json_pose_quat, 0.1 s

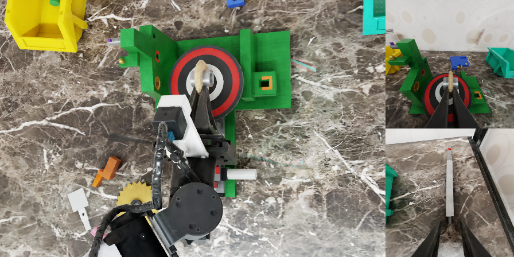R 495 -450 25, 68 -10 -73, -15 -99 0, 36. L 383 -6 113, 97 2 -26, 2 -100 0, 8. Camera 299 -189 692, 7 32 -95, 3 -95 -32
{"right": {"position": [0.495, -0.450, 0.025], "rotation": [0.026, 0.927, -0.069, 0.368], "gripper": 0.036}, "left": {"position": [0.383, -0.006, 0.113], "rotation": [0.004, -0.792, -0.008, -0.610], "gripper": 0.008}}

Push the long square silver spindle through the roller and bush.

{"right": {"position": [0.508, -0.453, 0.029], "rotation": [0.030, 0.921, -0.069, 0.382]}, "left": {"gripper": 0.000}}
